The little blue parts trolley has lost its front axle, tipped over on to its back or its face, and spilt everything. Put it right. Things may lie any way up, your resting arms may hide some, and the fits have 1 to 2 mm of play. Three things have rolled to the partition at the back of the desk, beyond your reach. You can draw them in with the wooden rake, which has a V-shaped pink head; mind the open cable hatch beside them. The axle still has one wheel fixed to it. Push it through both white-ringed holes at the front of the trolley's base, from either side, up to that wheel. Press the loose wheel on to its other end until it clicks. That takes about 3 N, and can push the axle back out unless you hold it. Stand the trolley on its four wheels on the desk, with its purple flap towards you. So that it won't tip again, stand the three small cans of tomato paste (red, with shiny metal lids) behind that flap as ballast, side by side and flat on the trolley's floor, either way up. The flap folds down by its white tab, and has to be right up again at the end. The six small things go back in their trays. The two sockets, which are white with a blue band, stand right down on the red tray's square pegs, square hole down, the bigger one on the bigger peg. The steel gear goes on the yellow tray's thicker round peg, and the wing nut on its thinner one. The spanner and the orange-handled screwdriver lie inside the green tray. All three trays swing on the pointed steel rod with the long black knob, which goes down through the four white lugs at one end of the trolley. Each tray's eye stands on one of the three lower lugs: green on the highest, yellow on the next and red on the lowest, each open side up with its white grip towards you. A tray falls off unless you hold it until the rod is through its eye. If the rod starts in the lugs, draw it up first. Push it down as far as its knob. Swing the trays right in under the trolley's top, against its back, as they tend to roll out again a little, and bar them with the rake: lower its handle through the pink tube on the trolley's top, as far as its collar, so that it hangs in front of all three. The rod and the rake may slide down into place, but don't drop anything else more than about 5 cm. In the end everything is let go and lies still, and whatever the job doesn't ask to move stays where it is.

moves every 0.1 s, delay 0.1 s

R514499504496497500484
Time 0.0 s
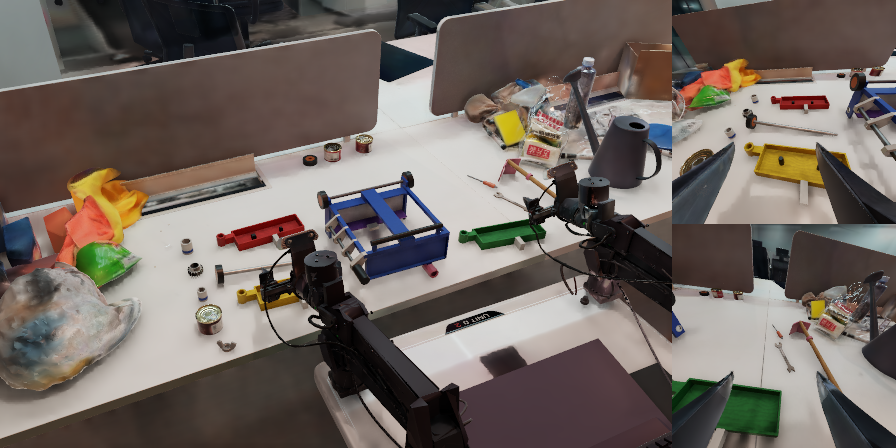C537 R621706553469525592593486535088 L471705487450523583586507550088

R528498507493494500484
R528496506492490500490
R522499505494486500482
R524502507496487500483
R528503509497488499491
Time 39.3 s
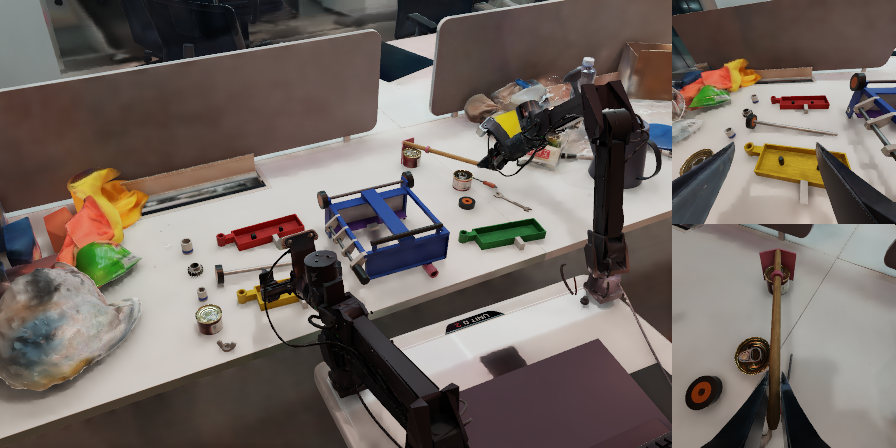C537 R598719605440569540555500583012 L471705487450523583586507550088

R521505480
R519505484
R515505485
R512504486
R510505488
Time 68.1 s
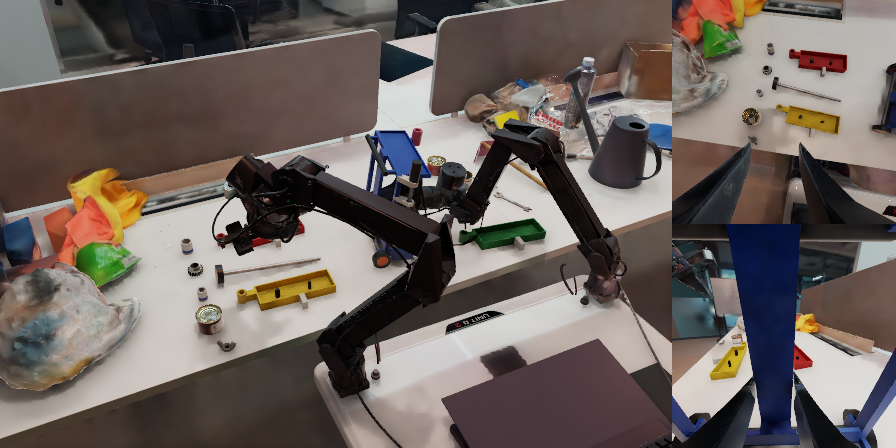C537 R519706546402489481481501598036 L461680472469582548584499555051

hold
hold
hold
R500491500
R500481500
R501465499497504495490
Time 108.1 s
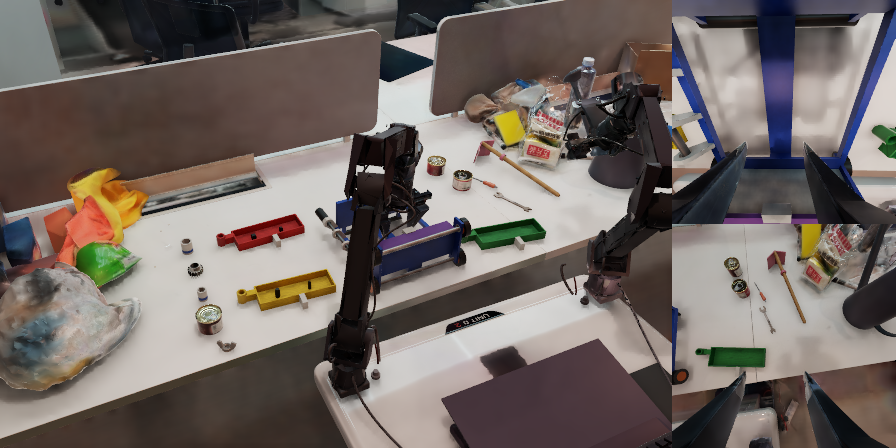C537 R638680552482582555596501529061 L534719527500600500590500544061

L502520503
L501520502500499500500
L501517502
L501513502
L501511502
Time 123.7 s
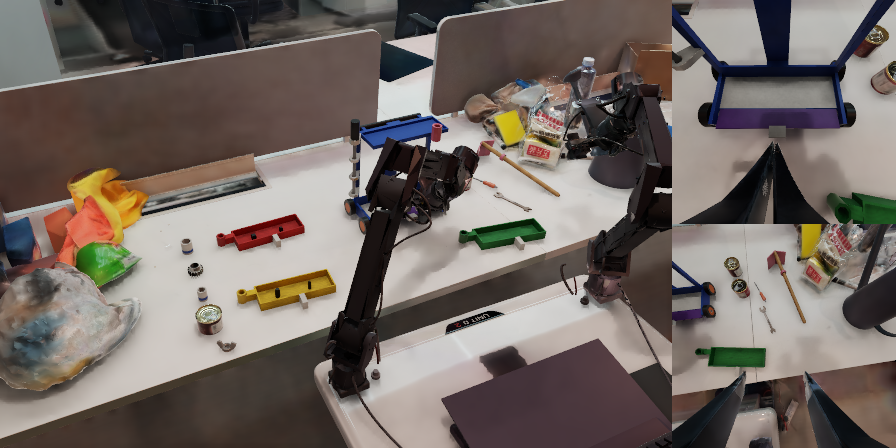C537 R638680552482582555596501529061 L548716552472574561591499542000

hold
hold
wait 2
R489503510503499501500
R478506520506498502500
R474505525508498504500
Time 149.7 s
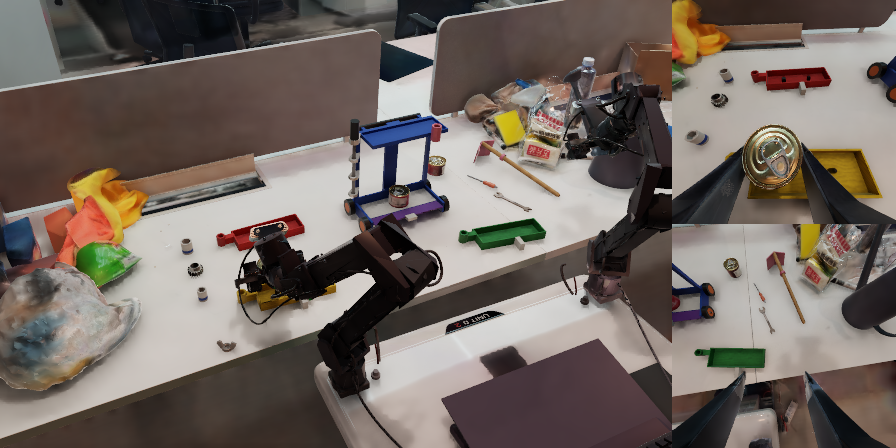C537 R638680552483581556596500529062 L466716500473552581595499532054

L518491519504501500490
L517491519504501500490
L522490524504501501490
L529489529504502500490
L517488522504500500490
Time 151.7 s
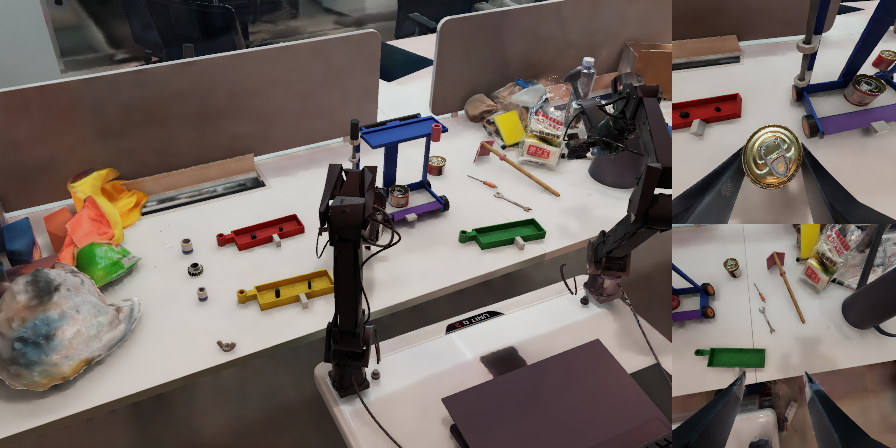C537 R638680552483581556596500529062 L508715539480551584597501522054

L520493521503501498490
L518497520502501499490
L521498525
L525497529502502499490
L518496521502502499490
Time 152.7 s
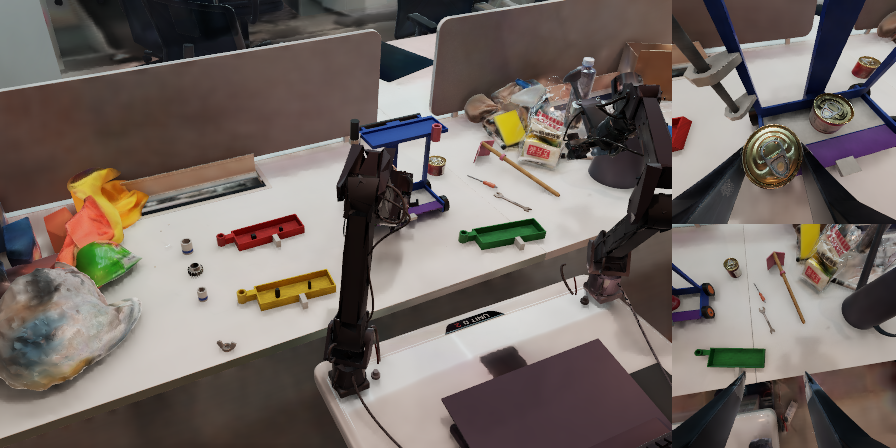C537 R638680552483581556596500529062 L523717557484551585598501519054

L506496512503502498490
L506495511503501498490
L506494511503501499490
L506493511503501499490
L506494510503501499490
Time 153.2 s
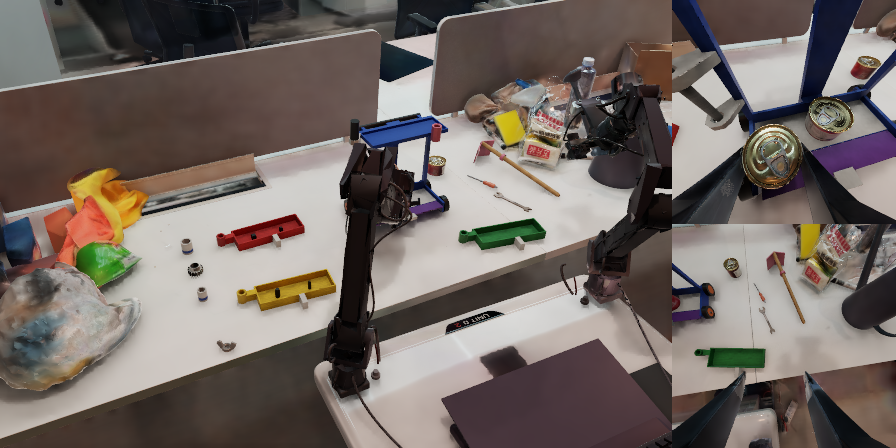C537 R638680552483581556596500529062 L524719561485551585598500518054

L505494507
L503493505
L502492505503501499490
L502492505503501499490
L503492504503501499490
L503492504503501499490
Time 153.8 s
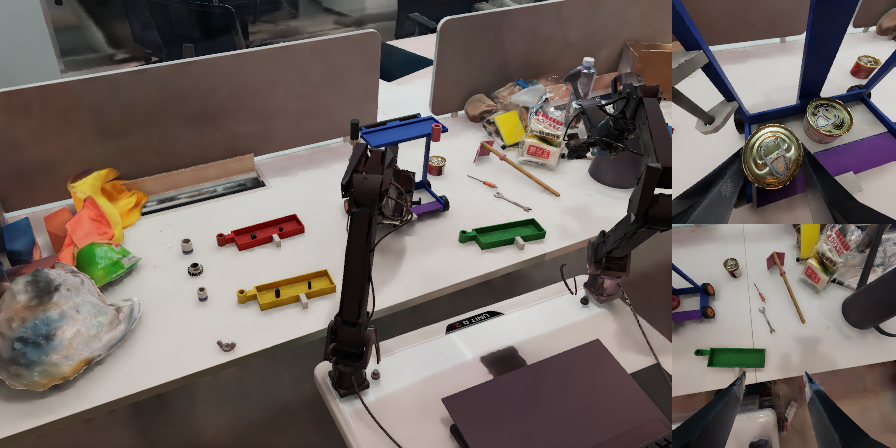C537 R638680552483581556596500529062 L525719562485550585598500517054

L502493504
L502495502
L501497501
hold
hold
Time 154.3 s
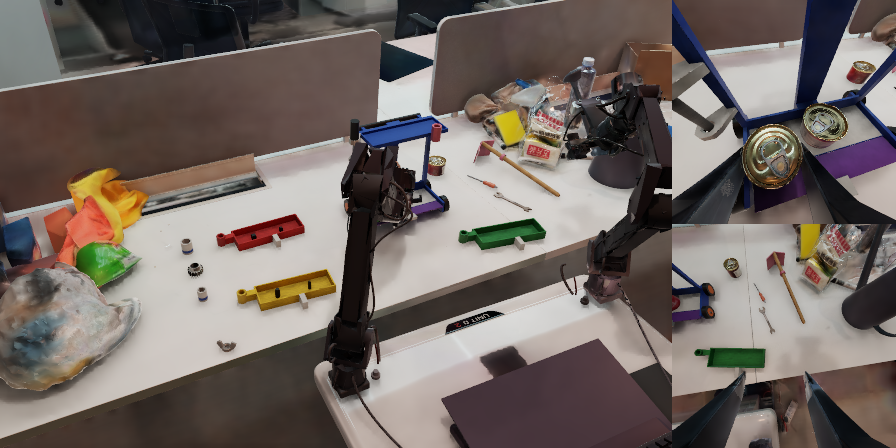C537 R638680552483581556596500529062 L525718562486549586599499517054

L497499505
L495499510
L495501511
L495505508
L498506504
L499507502
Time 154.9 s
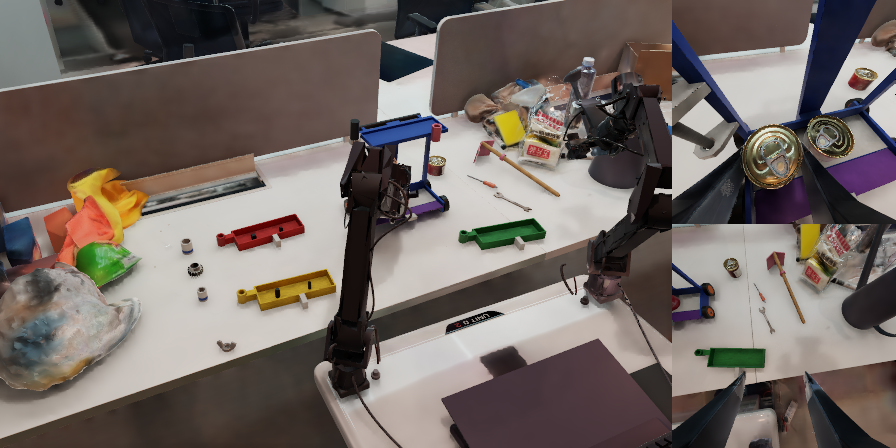C537 R638680552483581556596500529062 L523716567486548587599498517054

L499510501
L498512502
L499511503
L499507502
L499504501500500499514
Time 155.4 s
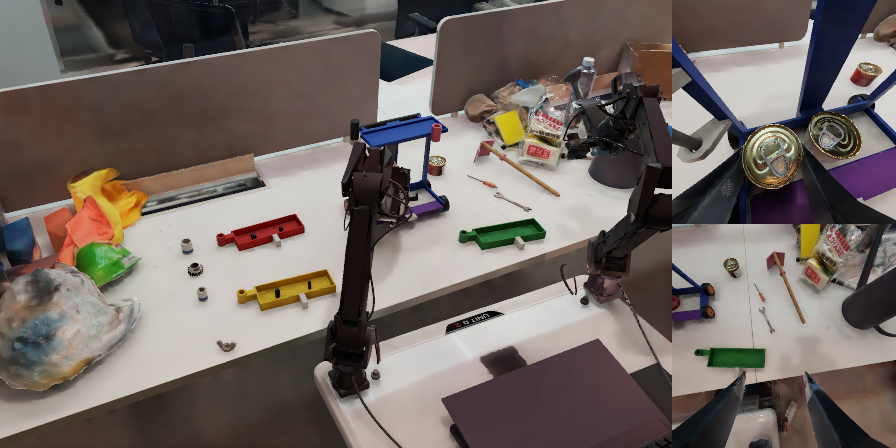C537 R638680552483581556596500529062 L524720567487549586599499516054

L500502501500500499509
L500503500499500500506
L500505499
L499506498
L499506498
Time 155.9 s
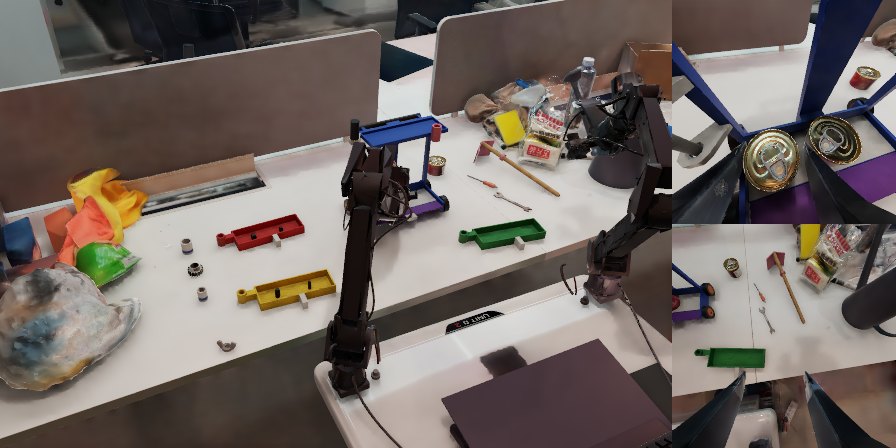C537 R638680552483581556596500529062 L524719568487548587599498516062

L499505498
L500504499
L500502499
hold
hold
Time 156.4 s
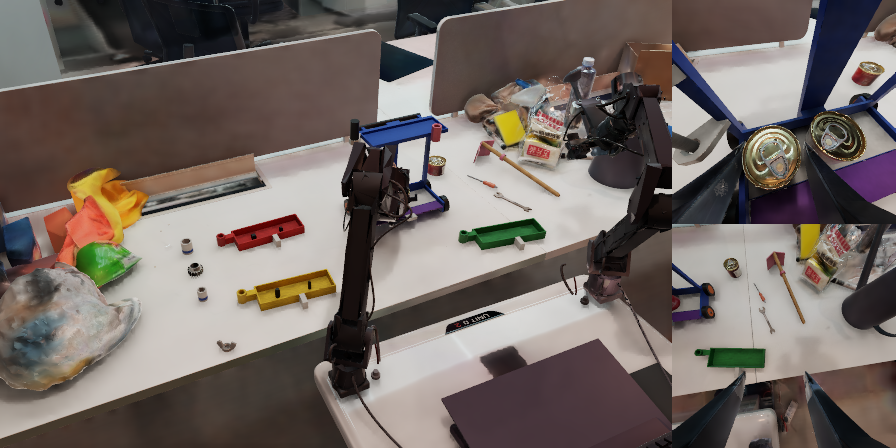C537 R638680552483581556596500529062 L524720567487549586599499516062

hold
R489501511502497501500 L501493492
R479503522505495503500 L503486484
R476504527506495503500 L502480481
R477506527506497503504 L501481475500498499500
R477509528505497502500 L497486468497496499500
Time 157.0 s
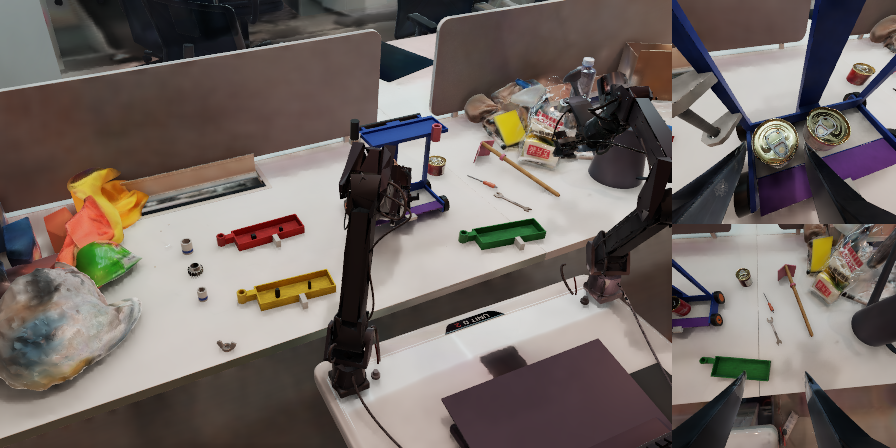C537 R630682561475577559593502537063 L524715561487549586599498516062

R476511529505498502500 L494488464496495499500
R477511529505498502500 L489487465495494498500
R477510528505498502500 L484487466494494498500
R477511528505498502500 L481486466494493498500
R485507519504499502500 L487492477496495499500
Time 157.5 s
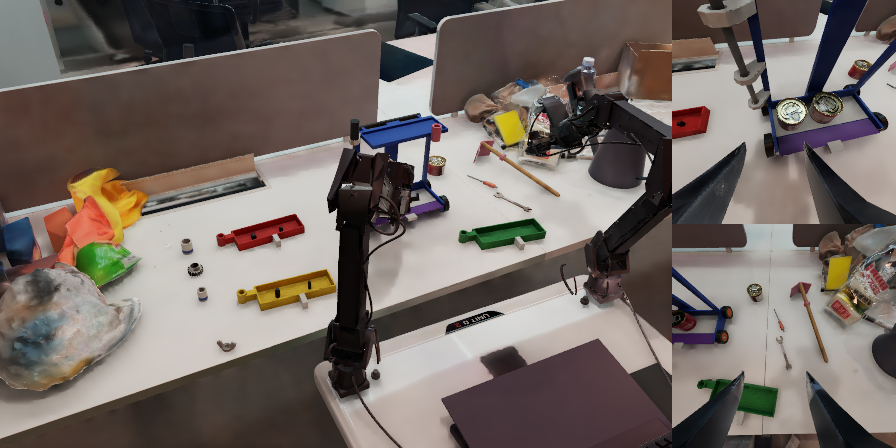C537 R618688573469573561590503543065 L520708545483556581597497523062

R486507519504499502506 L485493478496495499500
R481509522504498502506 L480491474494495499500
R477513526504497502500 L476486469494494498500
R485507518504499501500 L485492479496496499500
R485507519504499501500 L485495478495496499500
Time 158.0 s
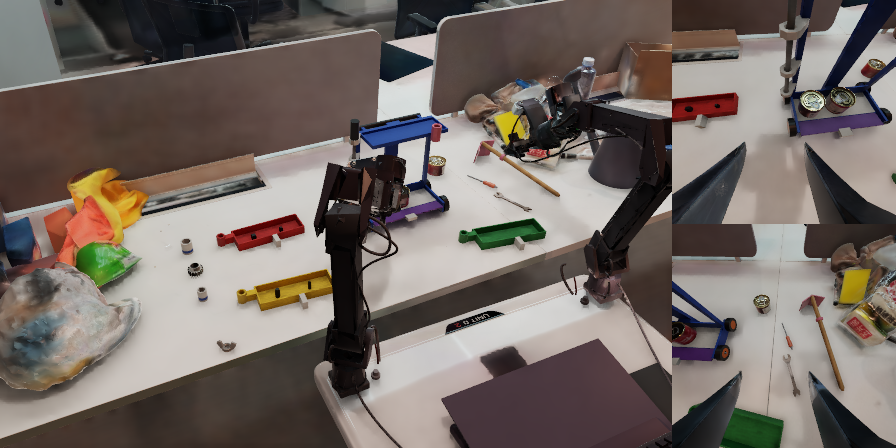C537 R609693582464569563588503547070 L512702534478561576595496530062

R481509523505498501500 L480493475494495499500
R477512526505498502500 L476488471494495498500
R485505519504499502500 L483493479495496499500
R485505519504499502506 L484493479495497499500
R481507523505498502506 L480490476495496498500
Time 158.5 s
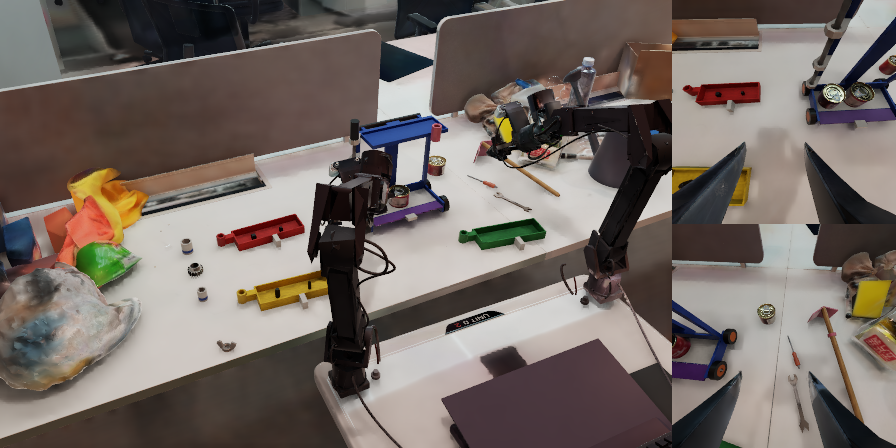C537 R601698591460565564586503551072 L504699523475568569593497536062

R476510527505497502500 L475485473495495498500
R484505519504498502500 L484491481496497499500
R484503519505498502500 L485493480496498499500
R480506522505497502500 L481491476496498499500
R475510525505496503500 L475487472495496499500
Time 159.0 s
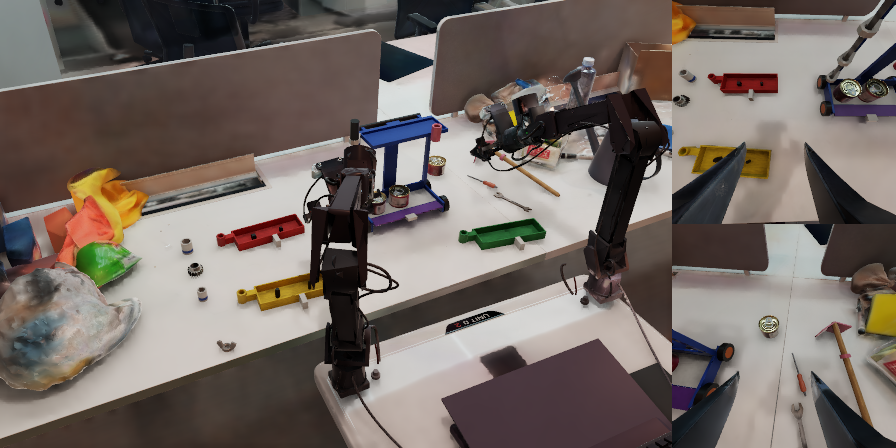C537 R592704601455561565583502555075 L494693513473572564590496543062

R483505517504498502500 L484492481496498500500
R483504518505498502500 L485494480496499500500
R479506523506497502500 L481492476496498499500
R476512526505496503500 L475488472496497499500
R483507517504497502500 L484492481496499500500
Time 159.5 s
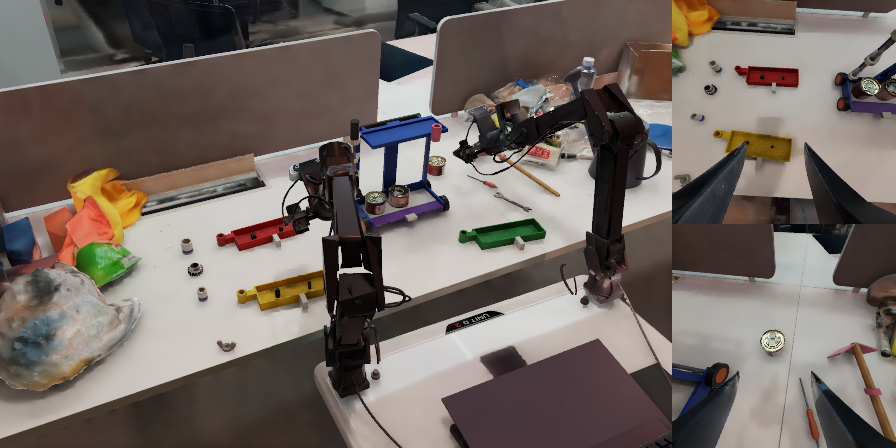C537 R582710611450556566580502559075 L484688502471576558587496549062

R484506517505497502500 L486494480496500500500
R481508521506496503500 L482493476496499499500
R477514523506495503500 L476490471496498499500
R484508515505497502500 L485494481497500500500
R492499507504499501500 L487495480497501500500
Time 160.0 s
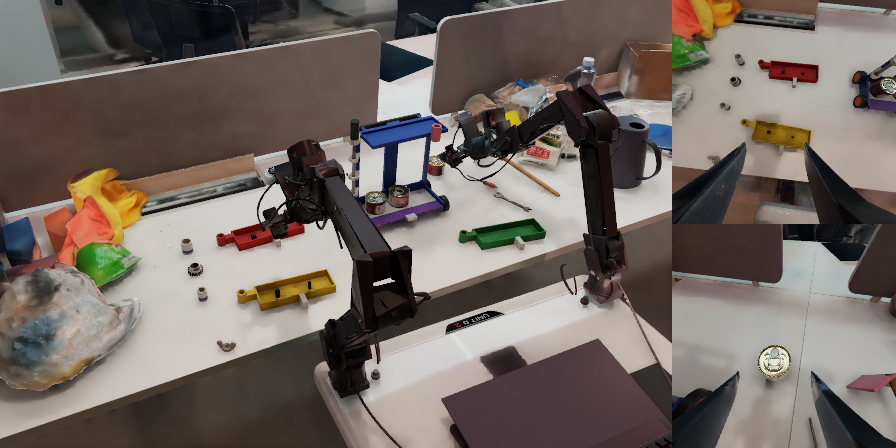C537 R575717619445551566577502564075 L474684491469579553585498553062

R497494503 L483494476497500499500
R499495502 L479492472
R499497502 L487495481498502500500
R499497502 L491496484498503500500
R499497501 L491496486
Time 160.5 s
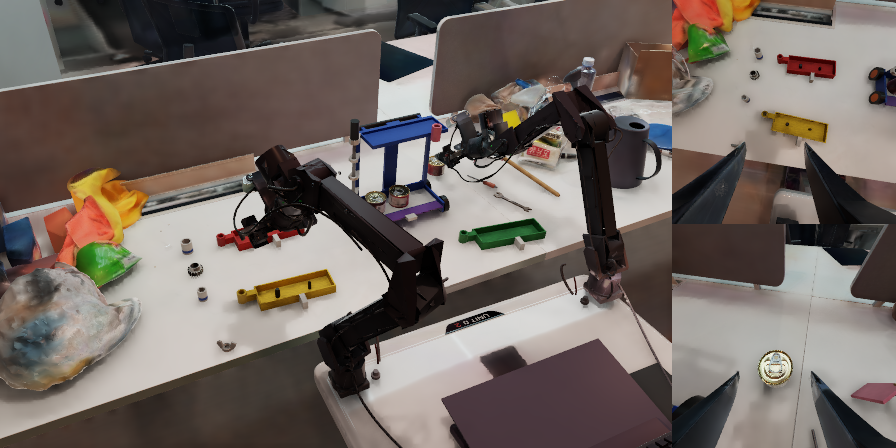C537 R574716620444550566577501564075 L467682481469580550584499554062

L490497486498501500500
L493497489
L495498491
L497498493
L497498495
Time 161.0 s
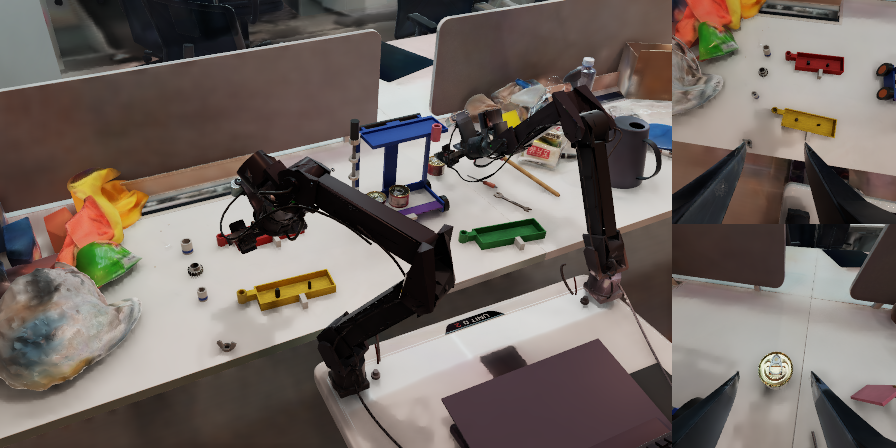C537 R574716620444549567577500564075 L463681475468581549584500555062

L497498496
L497498495500501499500
L497498495
L498499497
hold
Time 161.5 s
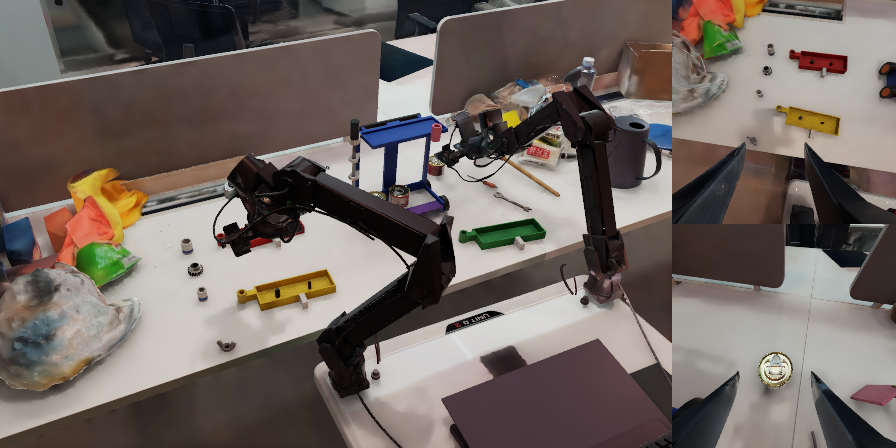C537 R574716620444549567577500564075 L460680472468582548583499555062

L502500501
L502499501
L502499501
L501500501
hold
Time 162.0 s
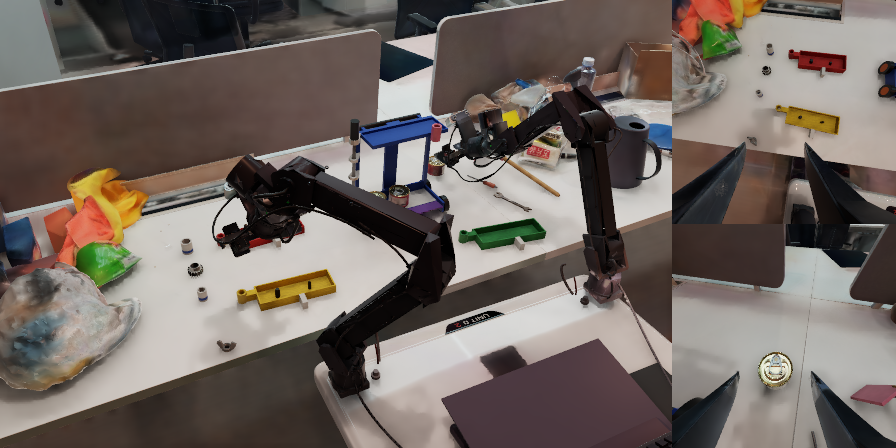C537 R574716620444549567577500564075 L461680472469582549584499554062

hold
R496511505
R492520508
R493521507
R494518506
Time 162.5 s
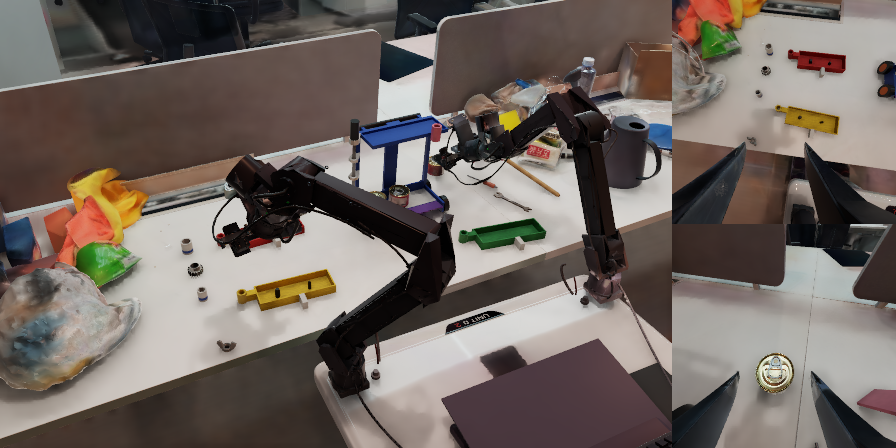C537 R572721621444550566577500564075 L461680472469582549584499554062

R494512509
R494514508
R496513506
R497510504
R497508504
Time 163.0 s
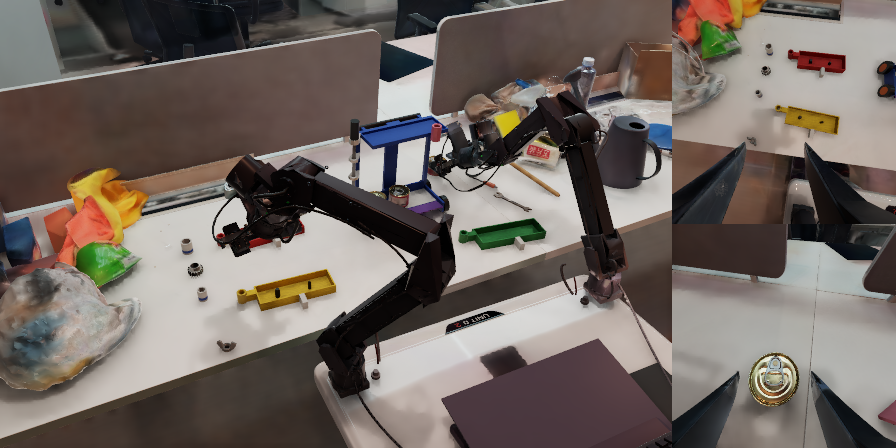C537 R570726624444549567577500564075 L461680472469582549584499554062

R497508504
R497509504
R497509504
R498508503
R499505502499500500461
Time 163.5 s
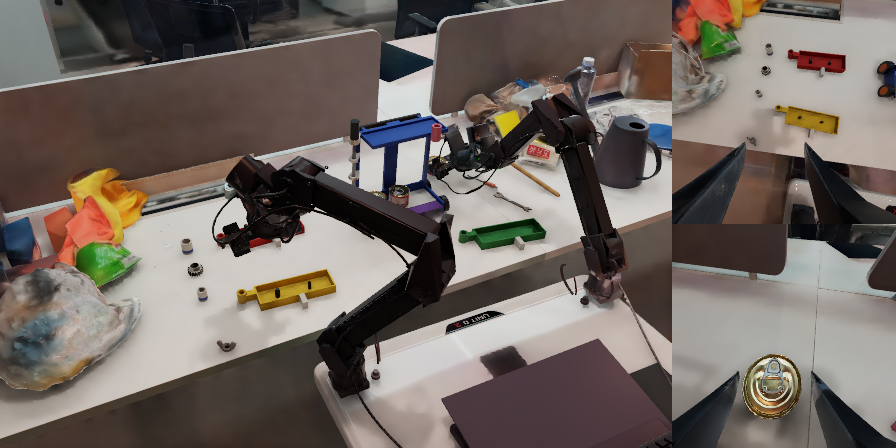C537 R569729625444549567577499564075 L461680472469582549584499554062

R499503502499500501461
R500502501499500500474
R500504500499500500485
R500504500498500500485
R500503500499500500485
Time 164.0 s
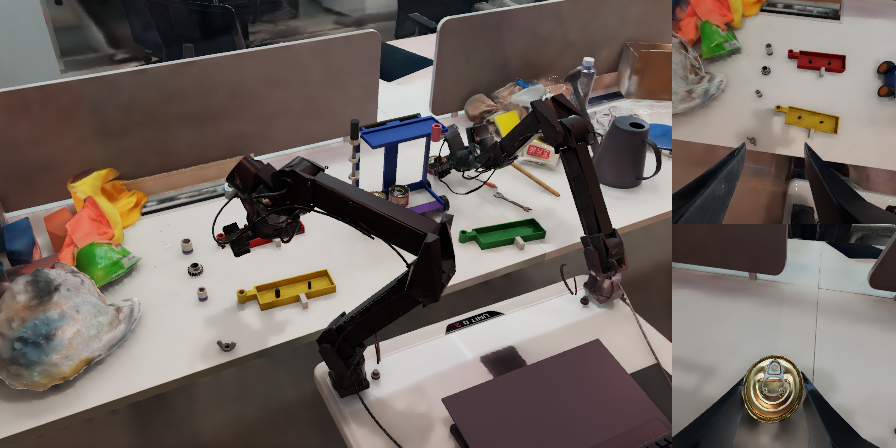C537 R568729626444549567577499564053 L461680472469582549584499554062

R501503500
R501503500
R500503499
R500503499
R500503499
R500503499
R500503499
R501502499
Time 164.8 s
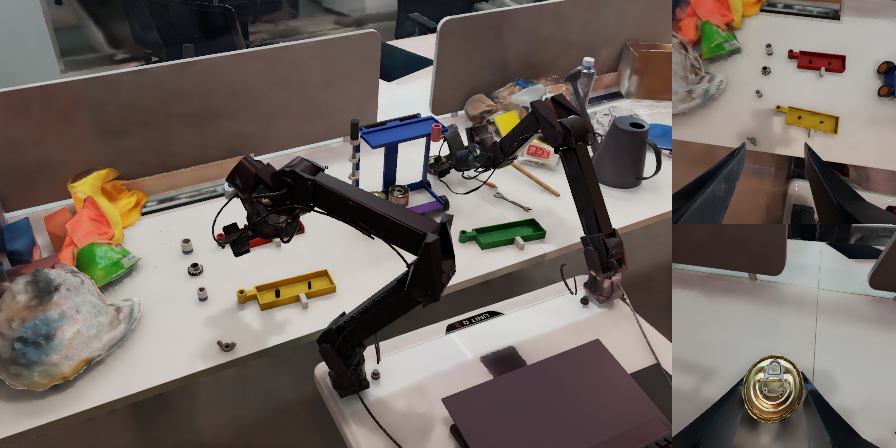C537 R568729626444549567577500564053 L461680472469582549584499554062

R501502499
R500502499
R500502499
R500502499
R501502499
R501502499
R499491491498499500490
R497480483
R498479472497500499490
R496476468498501499490
R497474471500501499490
R500473472502501500490
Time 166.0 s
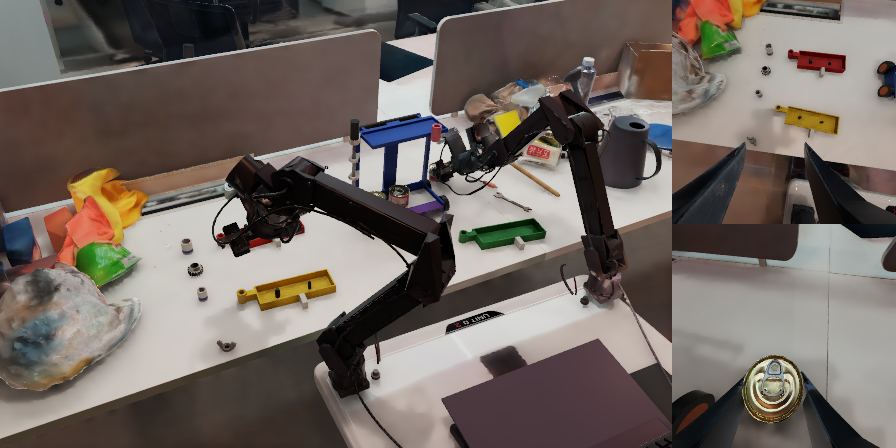C537 R568726612446558561576504565053 L461680472469582549584499554062

R502475471503502501490
R502476471503501501490
R497476471504499502490
R495476471506497503490
R493478472506497503490
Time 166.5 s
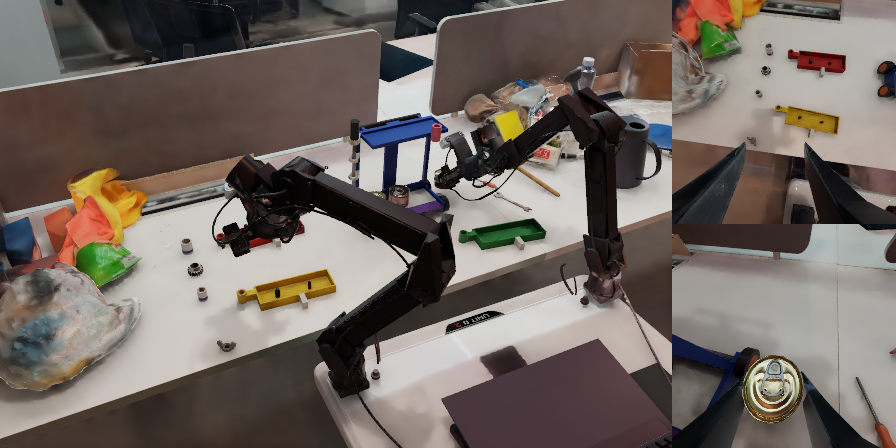C537 R569722594446561558575504566053 L461680472469582549584499554062

R484478475508494504490
R477478478510492505490
R475480481510491506490
R479484485507491505490
R476486484506490506490
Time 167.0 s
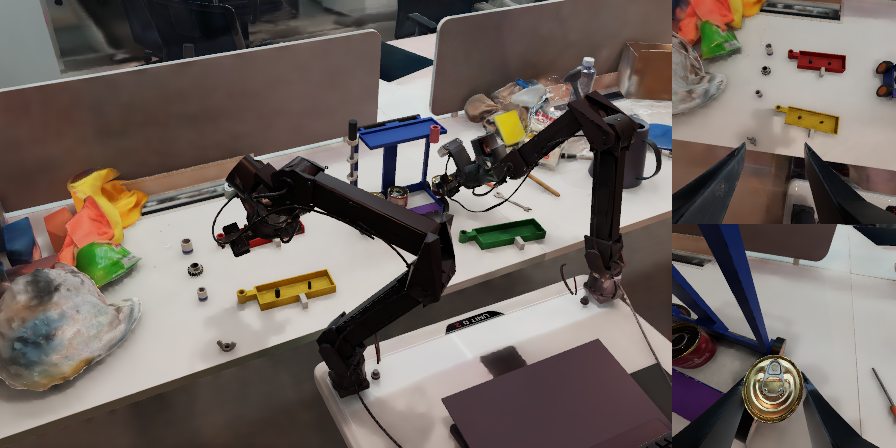C537 R565720584442557558571500571053 L461680472469582549584499554062

R475488484505489506490
R474488484505489506490
R476489485504489506490
R479489487504491506490
R480489489503491506490
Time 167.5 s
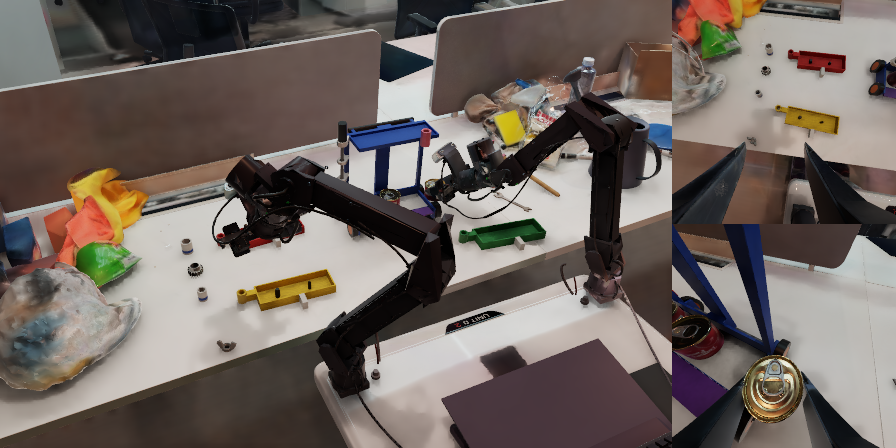C537 R560720580437554555565499576053 L461680472469582549584499554062

R481489489503491506490
R481490489503491506490
R480490488503491505490
R481490488503492505490
R484489489502492505490
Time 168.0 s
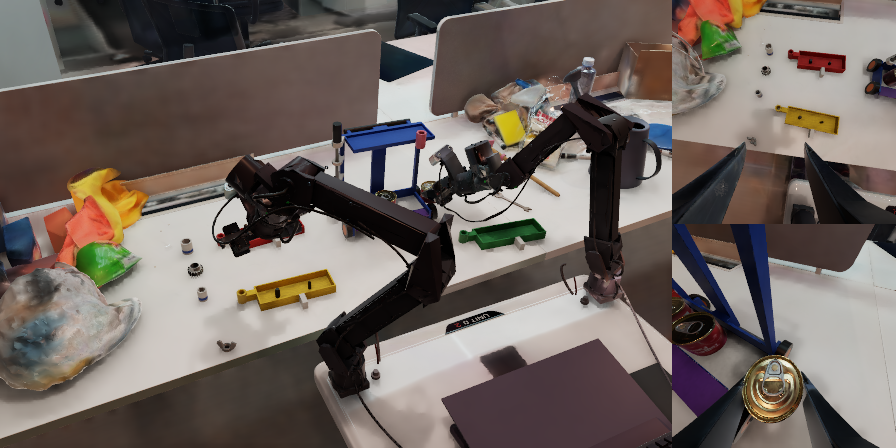C537 R557721577434553553562499578053 L461680472469582549584499554062

R487489492502494505490
R488489494502494505490
R488489494502494505490
R488489494502494505490
R488489494502494505490
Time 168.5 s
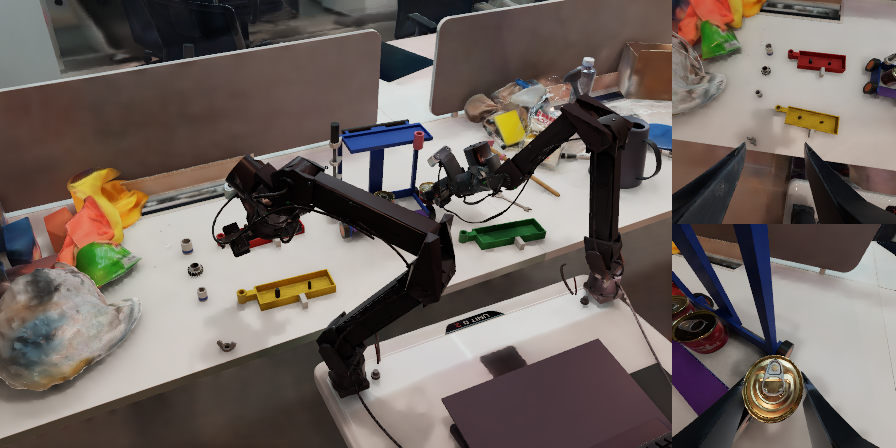C537 R556721577433553552561500579053 L461680472469582549584499554062

R490489496502496504490
R493490499503498503490
R497492502503500502490
R499493503
R501497503
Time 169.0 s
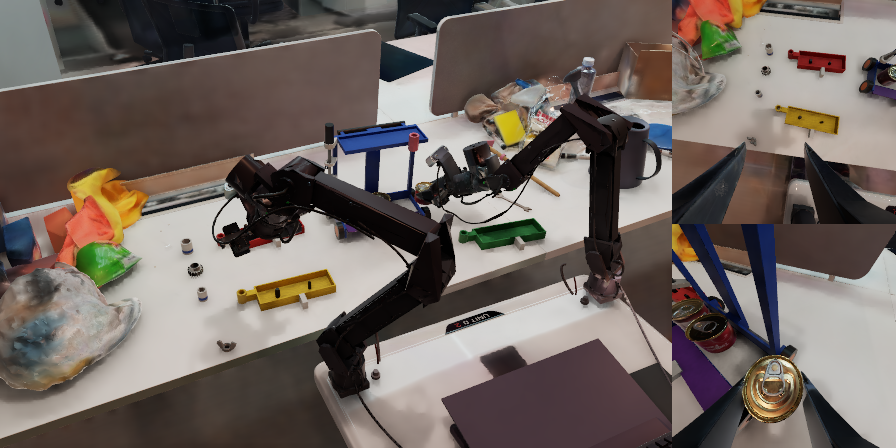C537 R552718574427549548555502583053 L461680472469582549584499554062

R505500506501503499490
R506501507501504498490
R505501505500503498490
R503501503
hold
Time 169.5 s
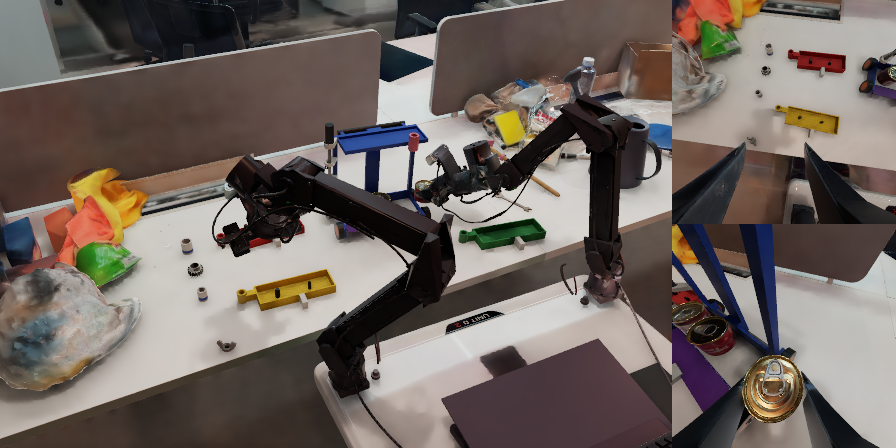C537 R553718575429549550558500582053 L461680472469582549584499554062

hold
hold
hold
hold
R494496487500502500490
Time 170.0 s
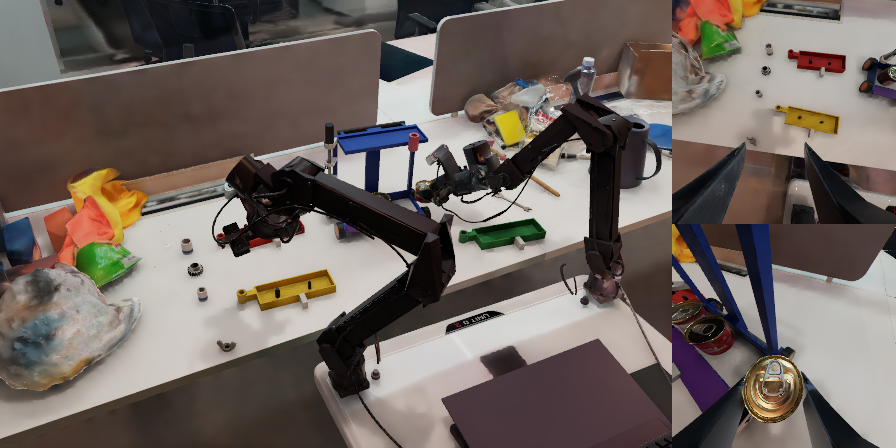C537 R554718575429550550558500582053 L461680472469582549584499554062

R489492476500504501490
R486491470500505501490
R492495480499505500490
R492502491499506500490
R489506496499505500490
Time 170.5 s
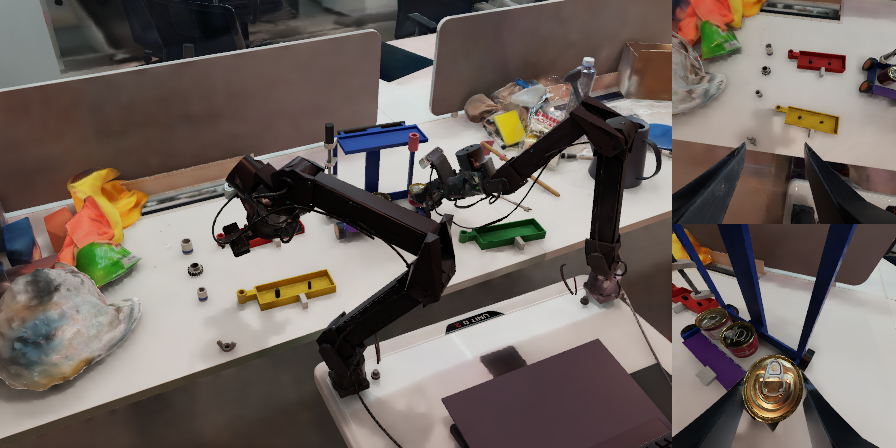C537 R548715566431549554562500578053 L461680472469582549584499554062

R487507498499505500490
R488505498500504500490
R491503500500504501490
R493503500500503501490
R493503500
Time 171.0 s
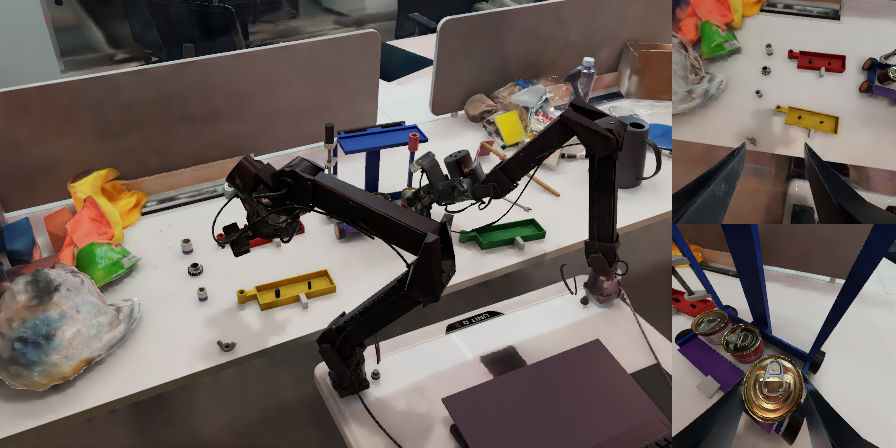C537 R543717565435549557566500575053 L461680472469582549584499554062

R492503500500503500490
R492503500500503500490
R495503499
R499504500
R500503501
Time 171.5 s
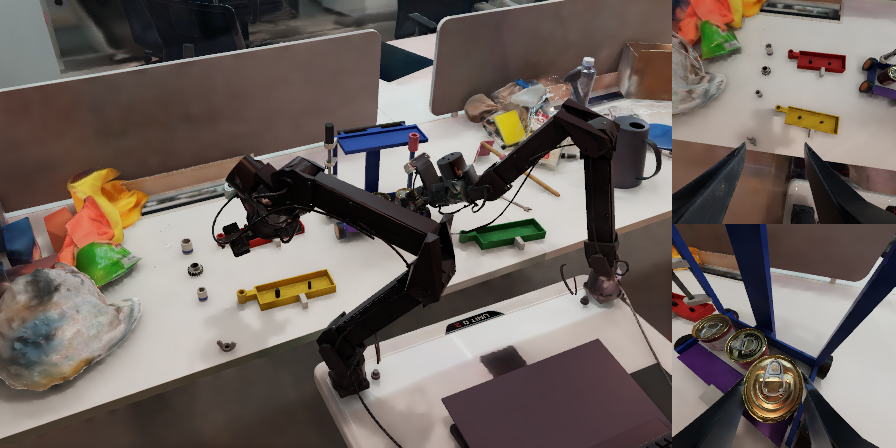C537 R540717564436549559567500574053 L461680472469582549584499554062

R500503500
R501503500
R501504500
R501503500
hold
hold
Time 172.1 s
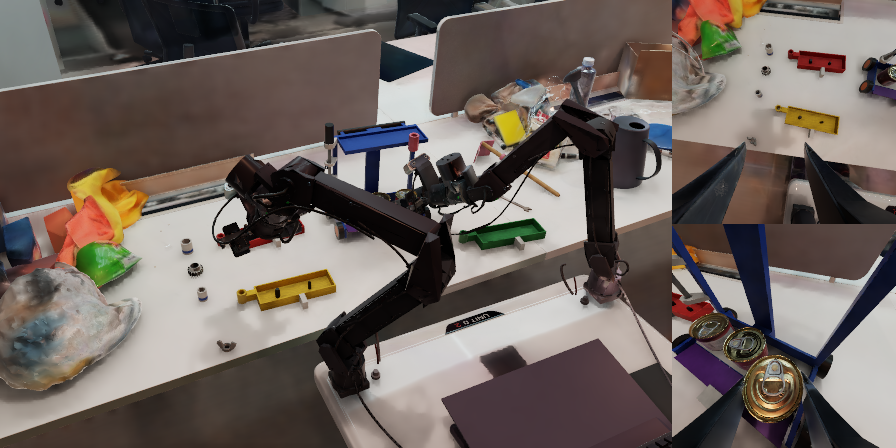C537 R540718565436549559568500573053 L461680472469582549584499554062

hold
R498500505
R497500509499500499490
R496499511
R497499509
R498503506498499498490
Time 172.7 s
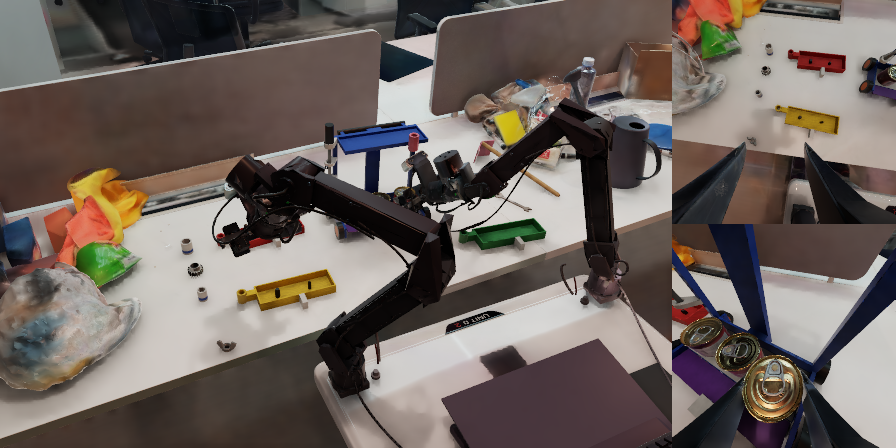C537 R539718568437550560569500572053 L461680472469582549584499554062

R497505504497499497490
R497506504497499497490
R498506504497499497490
R499504502498499498514
R499501500499498499509
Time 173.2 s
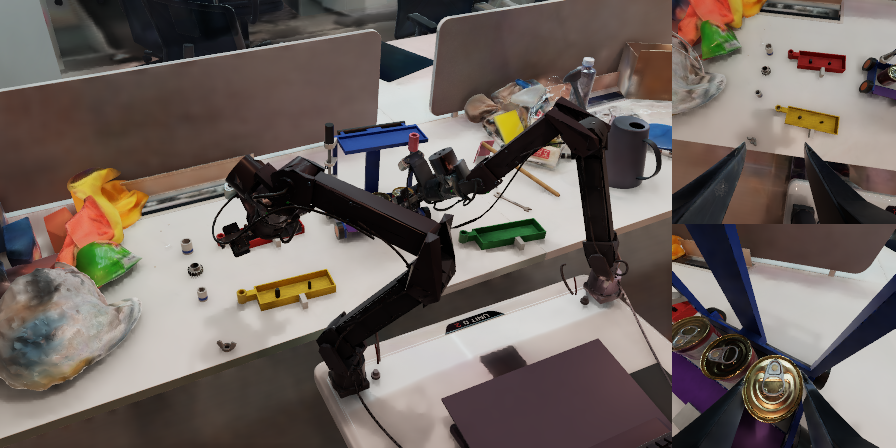C537 R539720570439554558569500572055 L461680472469582549584499554062

R499500499499498500506
hold
hold
hold
hold
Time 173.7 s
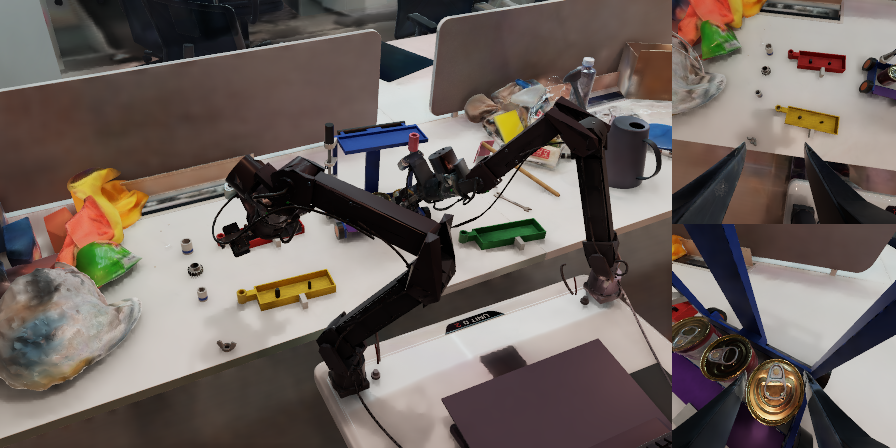C537 R538720570438554557568501573062 L461680472469582549584499554062

hold
hold
hold
hold
R511496491
R522493481
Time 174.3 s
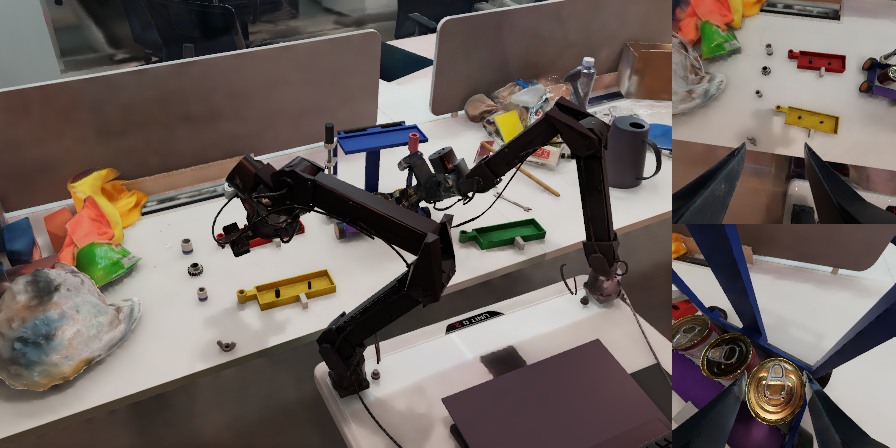C537 R540720569439555556568501573062 L461680472469582549584499554062

R517494484
R507499479501507500481
R503503470501513501481
R502503472501513501489
R497504477501515502476
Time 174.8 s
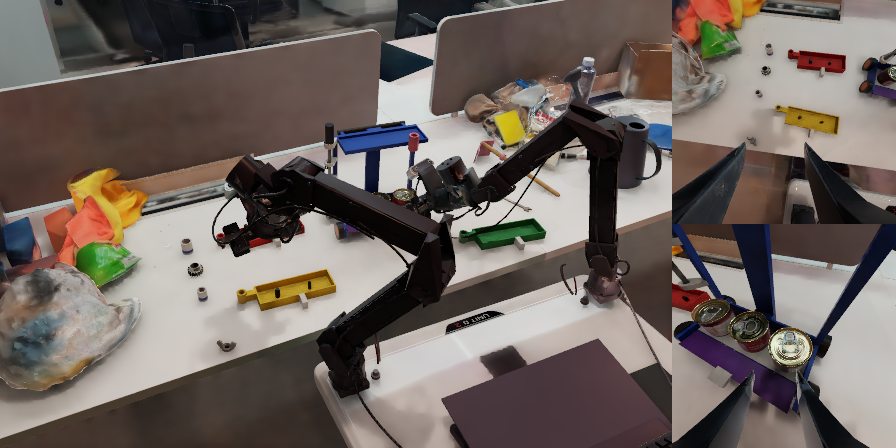C537 R543719555443555561573500568044 L461680472469582549584499554062

R492507476502518502477
R490510475502517501487
R489512476501517501478
R488512479502519501478
R491512481502517501491
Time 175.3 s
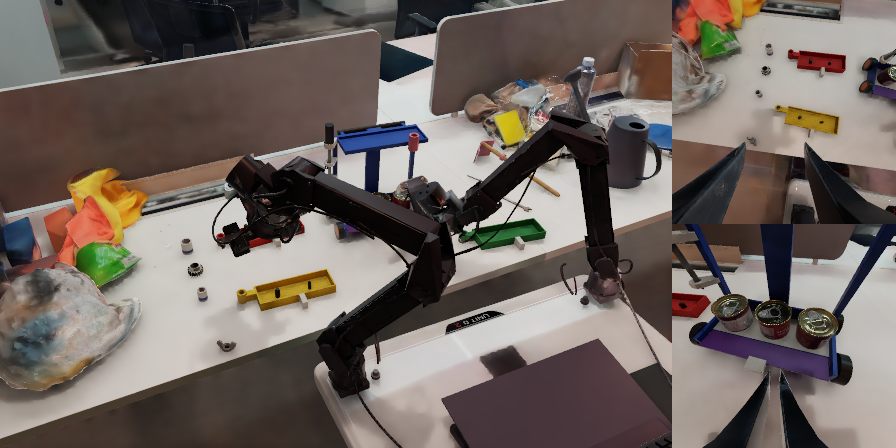C537 R536722545458552575587500549000 L461680472469582549584499554062

R492514488502517500500
R493514498502516500500
R494514500502514500500
R499509500502510500500
R502505505502506500500
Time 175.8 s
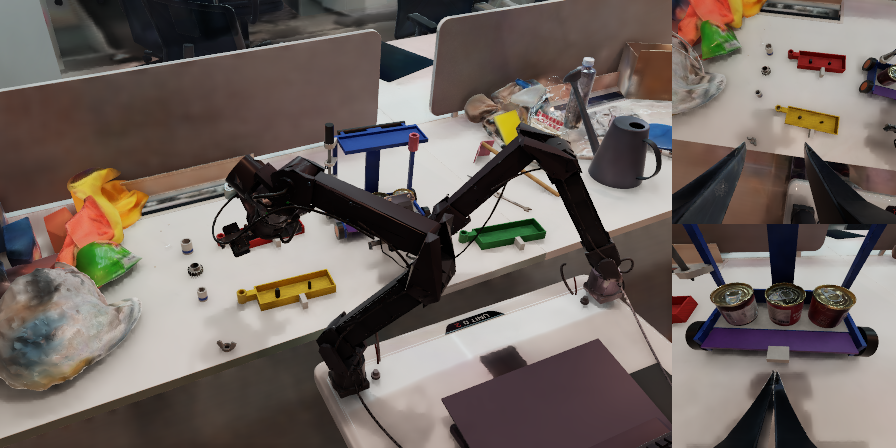C537 R530728541472551581595501532000 L461680472469582549584499554062

R503503510502503499500
R502503511502502499500
R500503510
R499503508
R499504508
